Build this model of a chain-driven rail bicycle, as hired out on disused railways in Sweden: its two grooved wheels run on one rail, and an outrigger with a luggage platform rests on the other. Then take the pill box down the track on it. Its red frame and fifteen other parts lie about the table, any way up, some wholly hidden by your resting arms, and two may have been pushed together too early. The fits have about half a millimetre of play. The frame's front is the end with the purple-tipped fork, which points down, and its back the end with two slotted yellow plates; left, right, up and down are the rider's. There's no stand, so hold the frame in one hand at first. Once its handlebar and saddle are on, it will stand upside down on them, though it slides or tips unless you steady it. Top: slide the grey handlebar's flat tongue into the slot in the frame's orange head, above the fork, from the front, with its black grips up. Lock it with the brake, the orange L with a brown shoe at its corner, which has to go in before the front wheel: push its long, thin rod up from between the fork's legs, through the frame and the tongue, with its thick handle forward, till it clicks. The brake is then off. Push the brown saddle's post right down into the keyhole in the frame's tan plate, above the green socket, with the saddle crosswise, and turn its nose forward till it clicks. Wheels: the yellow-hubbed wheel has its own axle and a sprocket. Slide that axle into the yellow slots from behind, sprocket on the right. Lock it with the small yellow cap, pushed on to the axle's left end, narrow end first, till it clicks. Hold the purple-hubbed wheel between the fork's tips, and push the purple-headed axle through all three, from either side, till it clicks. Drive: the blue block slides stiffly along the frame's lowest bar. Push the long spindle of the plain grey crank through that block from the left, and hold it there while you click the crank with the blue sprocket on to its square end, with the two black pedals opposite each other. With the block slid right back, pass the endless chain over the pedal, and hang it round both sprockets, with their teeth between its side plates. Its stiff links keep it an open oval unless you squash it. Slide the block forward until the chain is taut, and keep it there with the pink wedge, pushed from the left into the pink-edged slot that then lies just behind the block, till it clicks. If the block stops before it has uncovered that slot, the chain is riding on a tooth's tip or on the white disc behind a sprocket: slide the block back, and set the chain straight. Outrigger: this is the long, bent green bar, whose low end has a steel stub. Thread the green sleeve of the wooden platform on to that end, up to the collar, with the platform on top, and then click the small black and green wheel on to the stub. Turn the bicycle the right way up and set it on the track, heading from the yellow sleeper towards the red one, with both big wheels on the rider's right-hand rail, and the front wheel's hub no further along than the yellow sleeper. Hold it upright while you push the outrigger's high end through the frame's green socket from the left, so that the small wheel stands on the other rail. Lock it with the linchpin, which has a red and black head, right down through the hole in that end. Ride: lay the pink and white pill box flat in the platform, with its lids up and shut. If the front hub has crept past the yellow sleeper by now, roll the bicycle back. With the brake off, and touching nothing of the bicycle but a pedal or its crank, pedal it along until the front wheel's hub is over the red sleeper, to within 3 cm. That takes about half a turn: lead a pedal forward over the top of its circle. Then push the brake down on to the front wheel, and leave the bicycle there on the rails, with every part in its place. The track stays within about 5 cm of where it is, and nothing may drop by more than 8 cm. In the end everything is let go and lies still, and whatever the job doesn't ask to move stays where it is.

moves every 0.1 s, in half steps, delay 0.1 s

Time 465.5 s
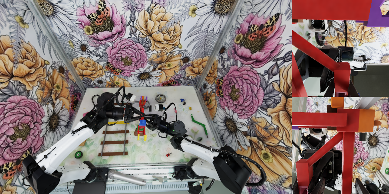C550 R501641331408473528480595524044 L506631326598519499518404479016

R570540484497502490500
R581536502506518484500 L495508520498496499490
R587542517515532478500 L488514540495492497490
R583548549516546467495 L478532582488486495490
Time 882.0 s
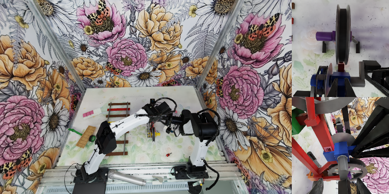C550 R529693360403506523499402519048 L518687358498586551600500503010

R569490519505524497500
R573490520499526498500
R566494522493526498500
R550506534477534500500
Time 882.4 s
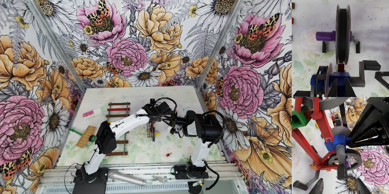C550 R538692359404505527500402520048 L518687358498586551600500503010

R541514547463542501500
R539522562449552503496
R544528575437562506500
R552532582430572508494
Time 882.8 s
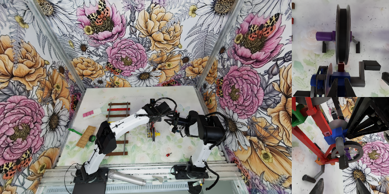C550 R541693361406508533505407536046 L518687358498586551600500503010

R559536586426578511500
R567538584425582513495 L500492500
R572540578427584515500 L500484500
R577540573430586516500 L500466500
